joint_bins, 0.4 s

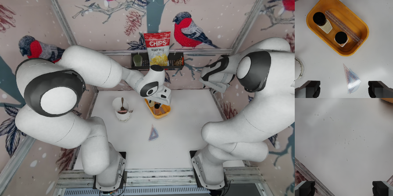R joints -26 0 12 -142 0 141 -103, 459 -415 210, 0 1 -100, 72 70 1, 73. L joints -71 -16 28 -150 10 136 18, 302 18 247, 0 0 -100, -41 -91 0, 61. Camera -210 69 894, 65 0 -76, -1 -100 -1

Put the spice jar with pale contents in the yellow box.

done
